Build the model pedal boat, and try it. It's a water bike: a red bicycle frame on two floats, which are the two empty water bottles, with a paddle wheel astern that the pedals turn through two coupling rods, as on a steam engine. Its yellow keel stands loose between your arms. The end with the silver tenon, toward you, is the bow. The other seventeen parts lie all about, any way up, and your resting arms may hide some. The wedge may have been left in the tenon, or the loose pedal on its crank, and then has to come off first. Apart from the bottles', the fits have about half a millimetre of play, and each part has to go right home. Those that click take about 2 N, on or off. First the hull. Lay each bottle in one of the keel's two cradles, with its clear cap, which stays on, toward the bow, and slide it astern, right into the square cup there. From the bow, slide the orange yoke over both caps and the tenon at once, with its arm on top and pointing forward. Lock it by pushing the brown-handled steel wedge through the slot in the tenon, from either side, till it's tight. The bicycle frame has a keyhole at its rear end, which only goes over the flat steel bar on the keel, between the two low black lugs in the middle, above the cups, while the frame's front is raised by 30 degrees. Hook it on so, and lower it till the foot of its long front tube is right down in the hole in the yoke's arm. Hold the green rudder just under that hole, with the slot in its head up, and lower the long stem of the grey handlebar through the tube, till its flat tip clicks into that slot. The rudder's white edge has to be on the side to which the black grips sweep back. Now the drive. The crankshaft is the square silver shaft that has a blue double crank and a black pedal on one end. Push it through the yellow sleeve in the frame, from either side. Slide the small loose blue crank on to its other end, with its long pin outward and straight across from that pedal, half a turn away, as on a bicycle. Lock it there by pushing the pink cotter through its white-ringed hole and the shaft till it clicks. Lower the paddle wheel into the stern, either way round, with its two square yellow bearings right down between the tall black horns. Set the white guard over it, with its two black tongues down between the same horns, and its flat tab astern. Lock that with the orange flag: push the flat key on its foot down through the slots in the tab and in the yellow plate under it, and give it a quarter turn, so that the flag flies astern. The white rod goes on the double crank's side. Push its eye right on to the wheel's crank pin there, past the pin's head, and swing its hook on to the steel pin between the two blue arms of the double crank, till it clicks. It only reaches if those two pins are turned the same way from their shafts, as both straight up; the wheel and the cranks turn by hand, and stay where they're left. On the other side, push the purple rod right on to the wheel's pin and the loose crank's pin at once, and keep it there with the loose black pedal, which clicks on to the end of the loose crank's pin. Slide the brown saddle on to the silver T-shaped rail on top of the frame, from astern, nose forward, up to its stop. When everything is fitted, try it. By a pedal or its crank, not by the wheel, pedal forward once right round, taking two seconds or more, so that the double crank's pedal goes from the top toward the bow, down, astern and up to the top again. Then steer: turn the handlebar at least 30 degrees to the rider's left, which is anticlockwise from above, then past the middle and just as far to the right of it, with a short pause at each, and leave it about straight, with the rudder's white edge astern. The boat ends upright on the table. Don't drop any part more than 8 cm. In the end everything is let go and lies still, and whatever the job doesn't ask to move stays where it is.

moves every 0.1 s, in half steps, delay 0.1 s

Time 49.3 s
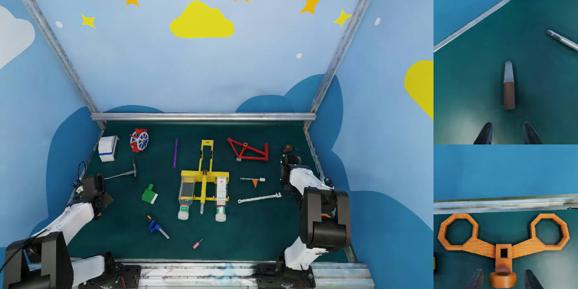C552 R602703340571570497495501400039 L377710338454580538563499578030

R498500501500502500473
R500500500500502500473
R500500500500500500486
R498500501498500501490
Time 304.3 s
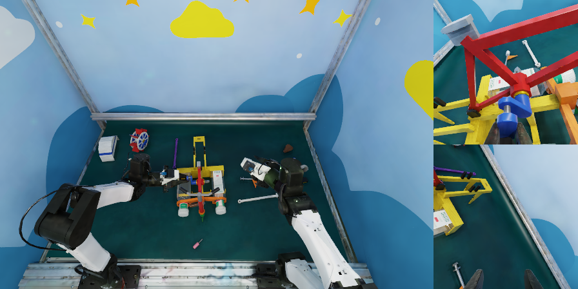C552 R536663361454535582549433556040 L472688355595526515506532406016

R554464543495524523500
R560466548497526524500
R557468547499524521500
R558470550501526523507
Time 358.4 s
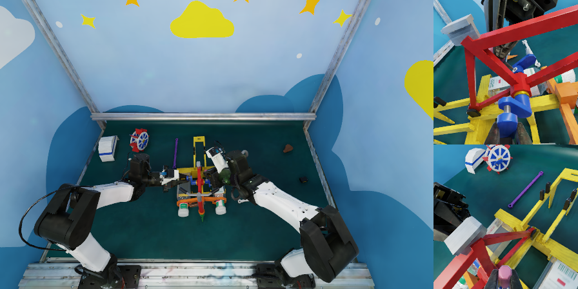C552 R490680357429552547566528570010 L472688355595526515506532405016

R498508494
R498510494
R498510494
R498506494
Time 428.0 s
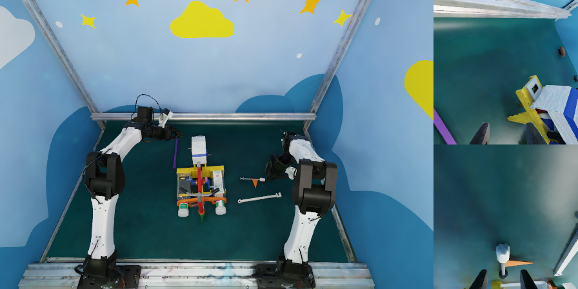C552 R558710368464593500495499400031 L457692417577553534563437455035

R501498504
R502498506
R502496506
R502496506
R502498506
R502498506
R501498504
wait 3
R494510508506500500500
R489520512511502501500
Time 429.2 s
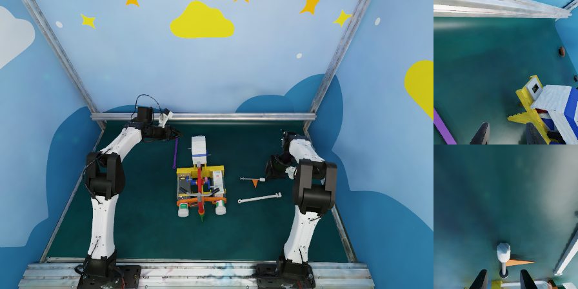C552 R558710369464593501495499400031 L457692417577553534563437455035

R487524511511502501500
R485528501
R485522499503500501500
R482518497
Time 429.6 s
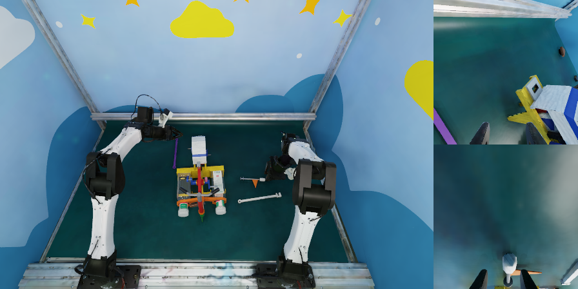C552 R558713370464593505494503400031 L457692417577553534563437455035

R481518494
R482524489
R483526487494500502500
R485526486
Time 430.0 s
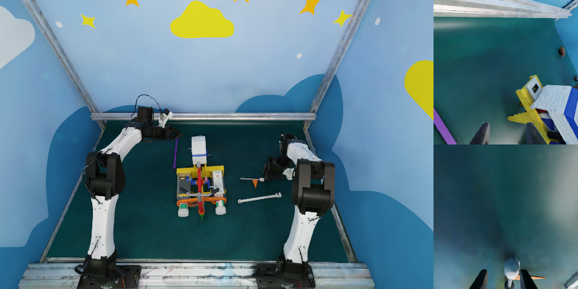C552 R557715371465593506495504400031 L457692417577553534563437455035

R487522487
R487518487
R488514489
R488512489
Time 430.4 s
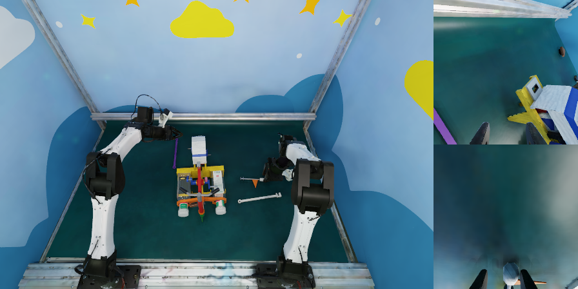C552 R557716370464593505495503400031 L457692417577553534563437455035

R490512489
R490512489
R490512489
R494508494
R497502497
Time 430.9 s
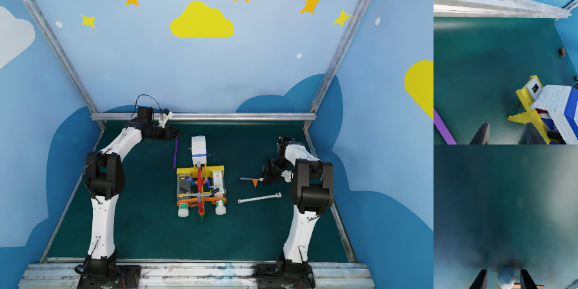C552 R556717369464593504495502400031 L457692417577553534563437455035

hold
hold
R498500501500500500477
R498500501500500500477
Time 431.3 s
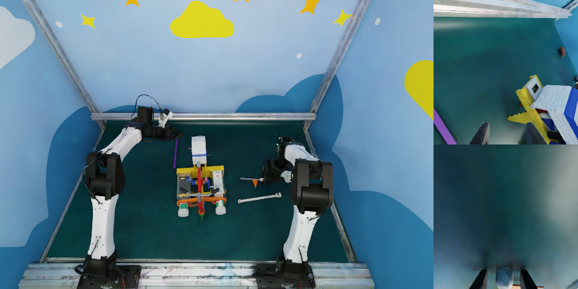C552 R556717369464593503495502400025 L457692417577553534563437455035

R500500500500500500488
R500500500500500500494
R500500500500500500494
R500500500500500500494
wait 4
R502486499501494496490
R506470500502488493490
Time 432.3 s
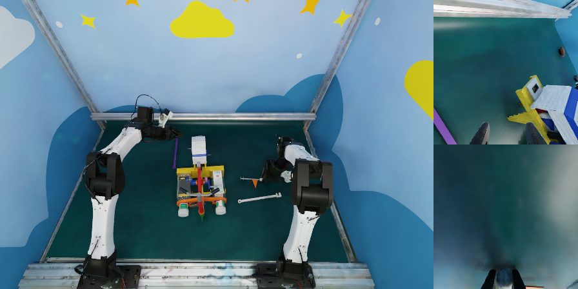C552 R555717369464593504495502400014 L457692417577553534563437455035

R502464520511480488490
R500458544522474482490
R494454565531468477490
R492456572534464476490
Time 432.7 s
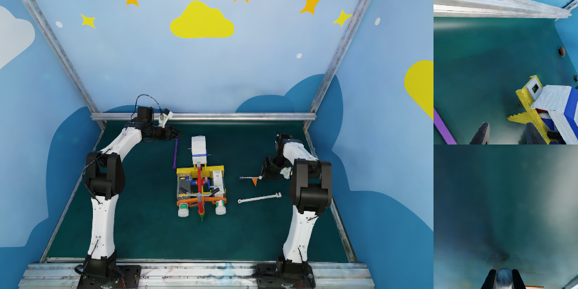C552 R554715372468594505503506400014 L457692417577553534563437455035

R490454579536460474490
R489456582538460473490
R485454583537460471490
R482450581539460471490
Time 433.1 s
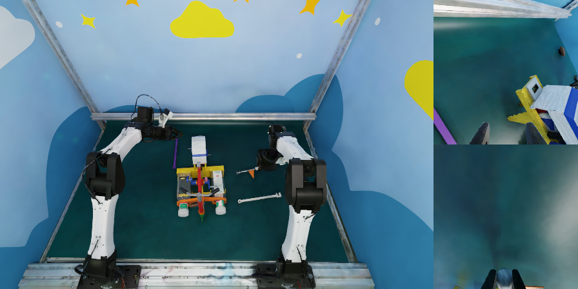C552 R550709381475596514522519405014 L457692417577553534563437455035

R480444582539460471490
R479440583541460470490
R475434584543462469490
R471432585543462469490
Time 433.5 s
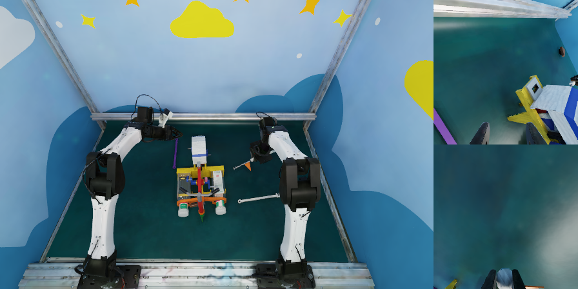C552 R545704391482595524543529415014 L457692417577553534563437455035

R468426584544462469490
R467422585544464469490
R463416581546464468490
R460410583548466467490
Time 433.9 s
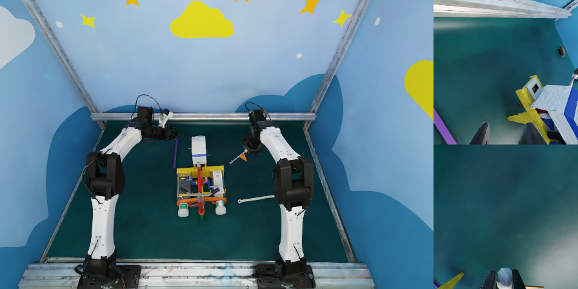C552 R537697400487592536563536431014 L457692417577553534563437455035

R456404579548466467490
R454400578550468467490
R451394575552470466490
R447390570552472466490
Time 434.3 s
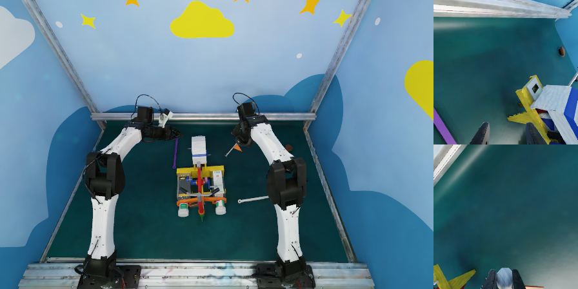C552 R528687408490587549579537450014 L457692417577553534563437455035

R444386567555472467490
R443382565555474467490
R441376559557476467490
R438372556559478468490
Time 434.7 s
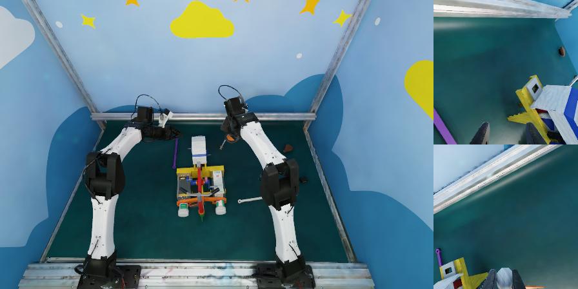C552 R517677414492578563590532472014 L457692417577553534563437455035

R431370548560480470490
R427368541560482472490
R424364537563484473490
R423358534565486475490
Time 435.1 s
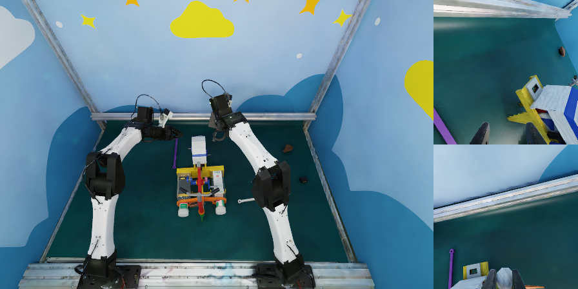C552 R503666417491565575597523492014 L457692417577553534563437455035

R424374531567492478490
R423390529568494482490
R445410524559500487490
R461454517545502490490
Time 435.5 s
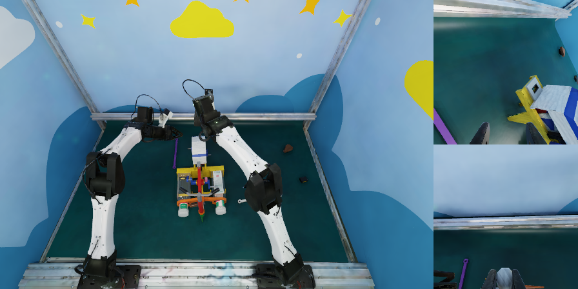C552 R488657418489548587599511507014 L457692417577553534563437455035

R477478512535506493490
R484490507530506496490
R487474506530506501490
R490456508529506505490
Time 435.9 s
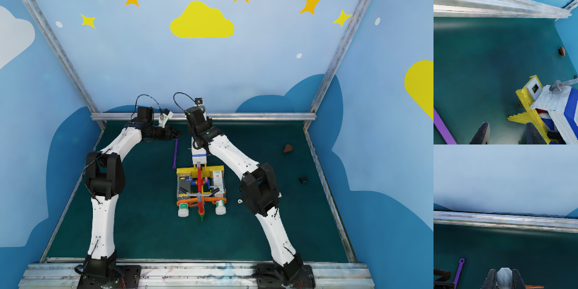C552 R482667417490544589599501510014 L457692417577553534563437455035

R496446508528506508490
R500448506523506507490
R502452506521506508490
R503452503519506506490
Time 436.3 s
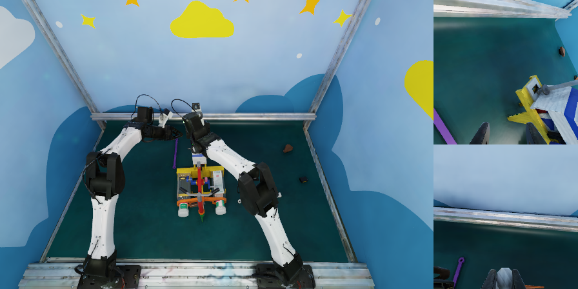C552 R480670417491541591599500510014 L457692417577553534563437455035

R503458503516504505490
R504464499514504504490
R504470499511504503490
R503472497509502503490
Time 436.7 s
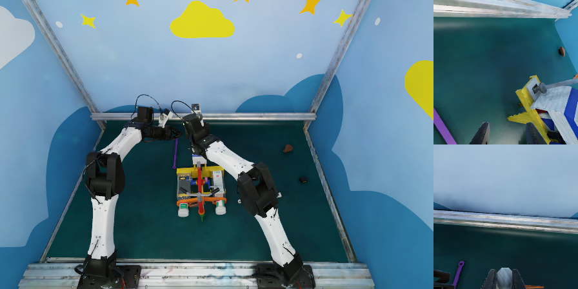C552 R480670418491538592600500510014 L457692417577553534563437455035

R503468495509502501490
R503466495509502501490
R503462495509502501490
R503462495509502501490
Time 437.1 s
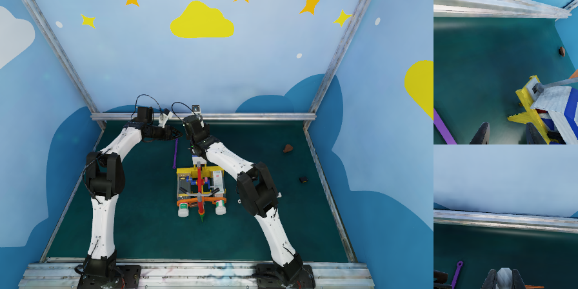C552 R480671418491538592600500509014 L457692417577553534563437455035

R503462495509502503490
R503460495509502503490
R503460495508502504490
R503458495508502504490
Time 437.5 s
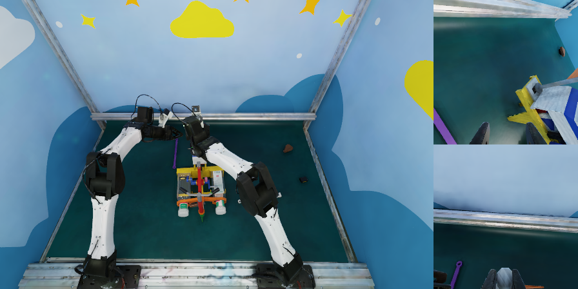C552 R480672418492537592600499509014 L457692417577553534563437455035

R501460497508502504490
R503460497508502504490
R501468497505500503490
R499482498
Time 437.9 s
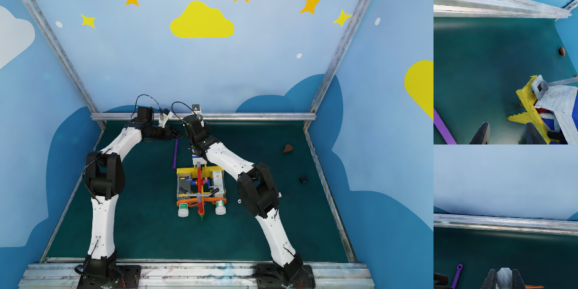C552 R481668417492535593600500508014 L457692417577553534563437455035

R498496501
R497506503
R502506508
R506502511
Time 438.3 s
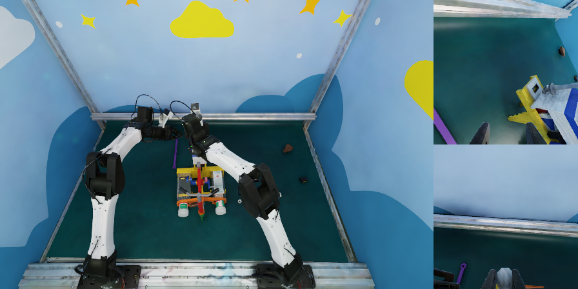C552 R480666416491535593600500509014 L457692417577553534563437455035

R506502511
R503502510
R501502508
R500502506
R500502506
R498502507
R497502505
R497504505
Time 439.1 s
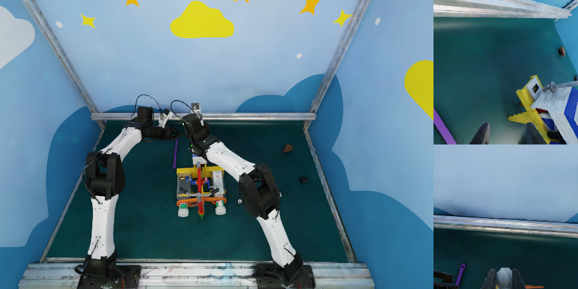C552 R480666416492535593600500509014 L457692417577553534563437455035

R497510503
R496512501
R496512501
R498508501
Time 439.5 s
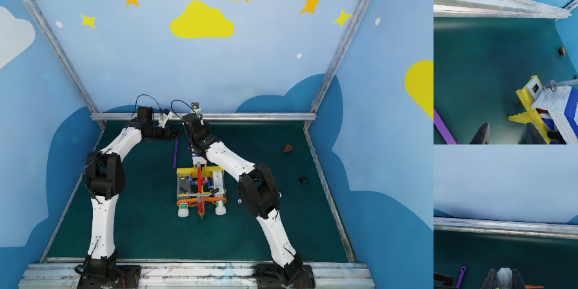C552 R480666417491534594600501509014 L457692417577553534563437455035

hold
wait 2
R502504499498502501490
R504510499496502499490
R506514498
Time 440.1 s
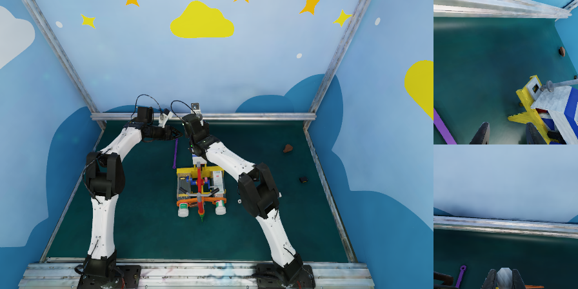C552 R480666417491534594600500509014 L457692417577553534563437455035

R508516499496504499490
R509518501494504500490
R507516502496504501490
R505514503498502501490
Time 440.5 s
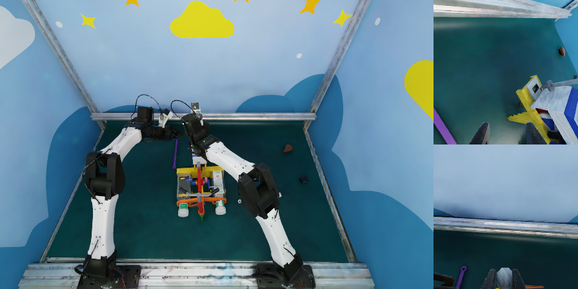C552 R480666417491534594600501509014 L457692417577553534563437455035

R506516500
R506520498497502497490
R506522498
R506524498
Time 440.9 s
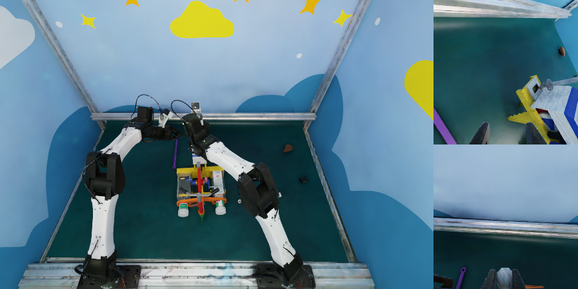C552 R480666417491534594600501509014 L457692417577553534563437455035

R506524498
R506522498
R508522498
R508520498
R506520498
R506520498
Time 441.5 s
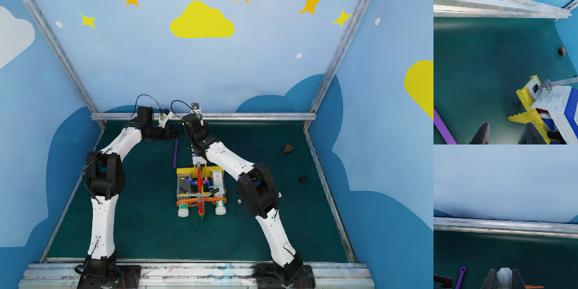C552 R480667417491534594600501509014 L457692417577553534563437455035

R506516498
R506512498
R504506499
hold
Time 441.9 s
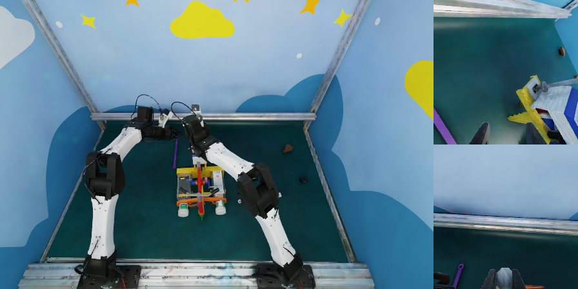C552 R480669417492536593600500509014 L457692417577553534563437455035

hold
hold
hold
hold
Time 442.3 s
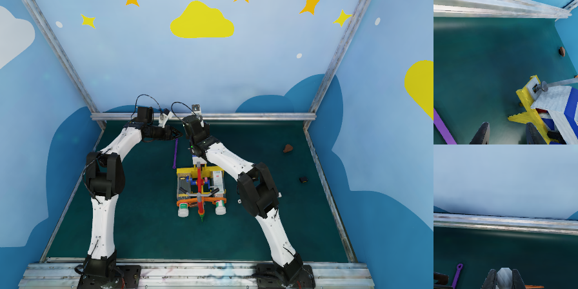C552 R481670417493536593600500508014 L457692417577553534563437455035

R500502500
R498506501
R498508501
R498510501
R498510501
R498510501
R498508501
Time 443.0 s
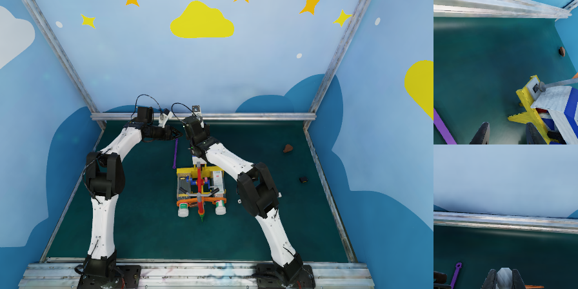C552 R481671417493536593600499508014 L457692417577553534563437455035

R498506501
R498504501
R498504501
R498504501
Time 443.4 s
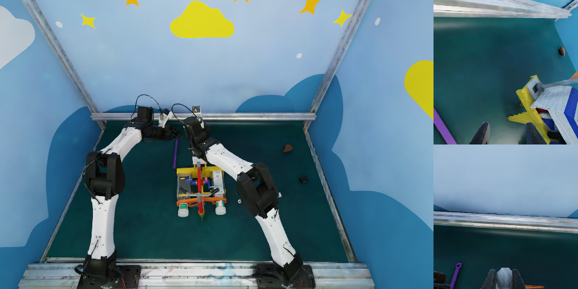C552 R481671417493536593600500508014 L457692417577553534563437455035

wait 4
R498504501
R500506500
R498508501
R498510501
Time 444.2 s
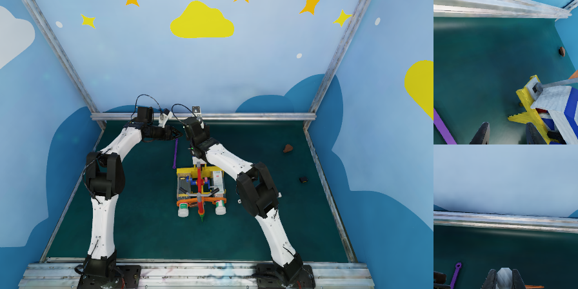C552 R481672417493536593600500508014 L457692417577553534563437455035

R498514501
R498516501
R500516500
R500516500
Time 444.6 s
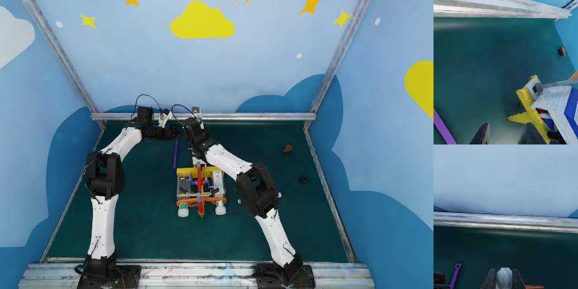C552 R481672417494535594600500507014 L457692417577553534563437455035

R498516501
R499510503
R500504500
R500504500
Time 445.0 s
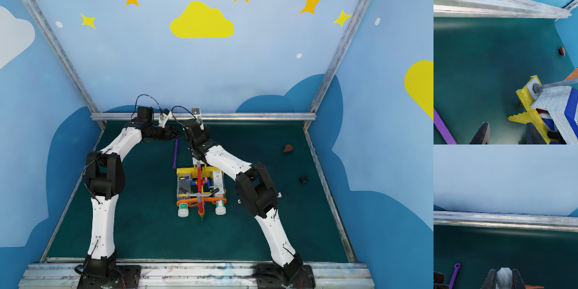C552 R481673417493535594600500507014 L457692417577553534563437455035

R500504500
R500506500
R500504500
R500504500
R500504500
R500504500
R500504500
hold
R498502501500484500490
R496500499502466499490
R491500499502452499490
R488500495501444497490
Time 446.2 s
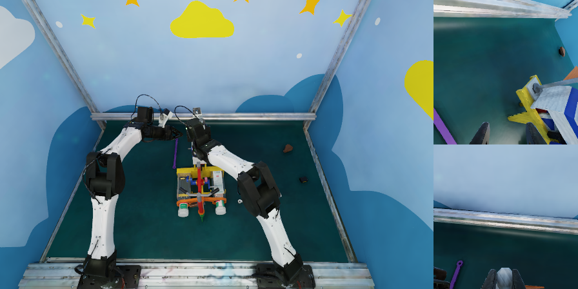C552 R481673417485535593599501515014 L457692417577553534563437455035

R483500493503442497490
R482500491503440497490
R482502489503442497490
R481502487503442497490
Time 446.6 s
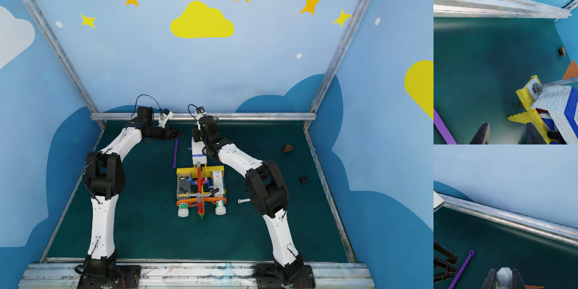C552 R481673418461535585591501541014 L457692417577553534563437455035

R482506483503442495490
R481510479503440495490
R480512477502440493490
R480512477500440494490
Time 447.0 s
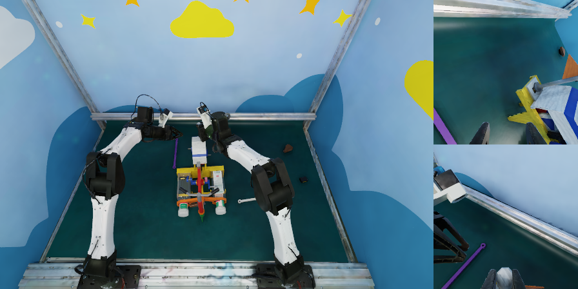C552 R481673417440535572577501564014 L457692417577553534563437455035

R482510485500452494490
R484506490499464496490
R487504494501474497490
R489500499501478497490
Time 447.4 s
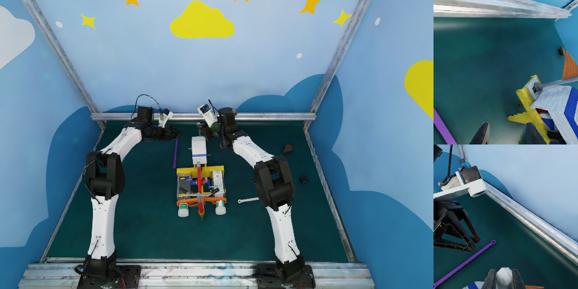C552 R481673417426534558562501579014 L457692417577553534563437455035

R489500499501484497490
R489502499501490497490
R489500497503496497490
R491502497
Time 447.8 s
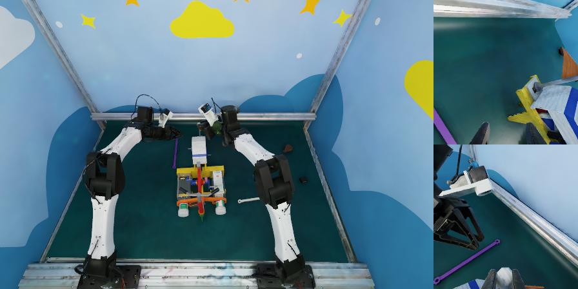C552 R481673417422534552556501583014 L457692417577553534563437455035

R491500499
R491500499
R491502499
R494500502
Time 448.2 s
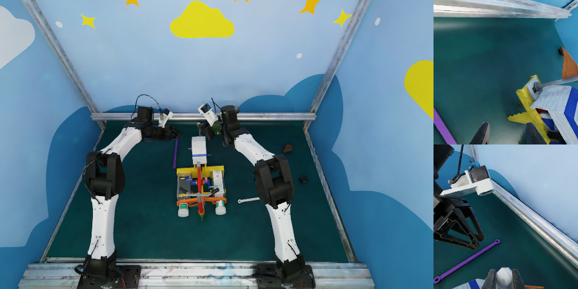C552 R481673417422534552555501583014 L457692417577553534563437455035

R496500501
R496500501
hold
hold
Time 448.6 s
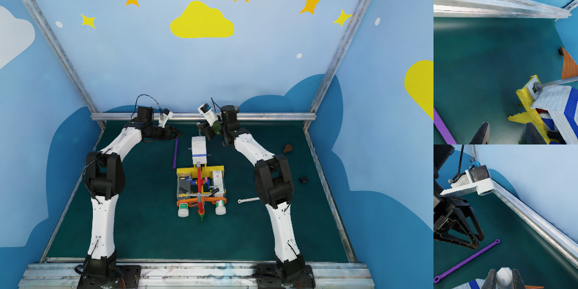C552 R480673417422535552555500583014 L457692417577553534563437455035

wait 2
R498500501
R500500500
R501500502500502500521
R504500505500504500521
R504496507501520502516
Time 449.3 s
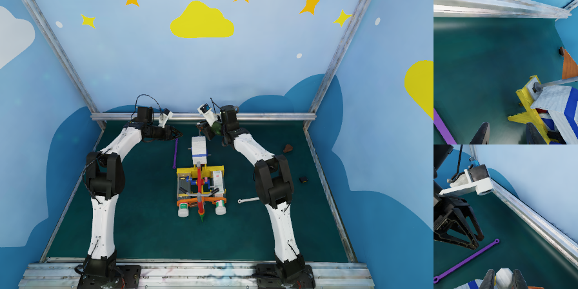C552 R480674417423536552556500583026 L457692417577553534563437455035

R509482508504534505500
R510470505504546507500
R510466497504550507500
R504468492502552508500
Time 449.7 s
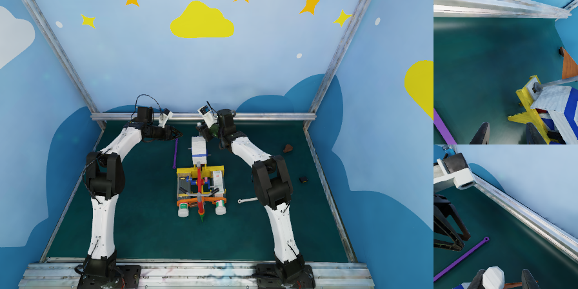C552 R482677420433537564569499572034 L457692417577553534563437455035

R508468491502554508500
R518470496501558508500
R527474498501560508500
R530478495498560507500
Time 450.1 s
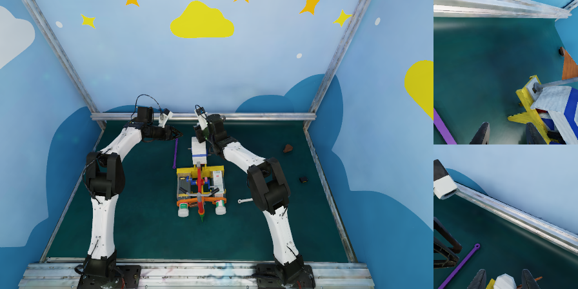C552 R480676419451536579585498553034 L457692417577553534563437455035

R533482491497560505500
R526480489497548505500
R516478491499536504500
R506476494500526506500
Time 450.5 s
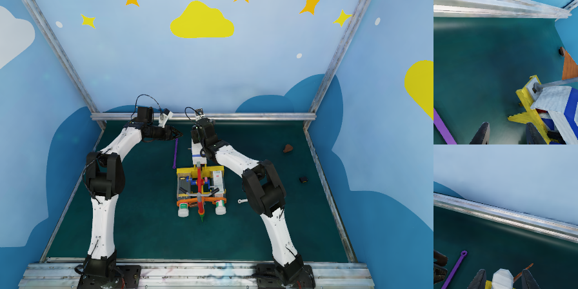C552 R481676418473536589595498530034 L457692417577553534563437455035

R501474496502520506500
R503474501504514507500
R508474504504510507500
R510474505504506507500
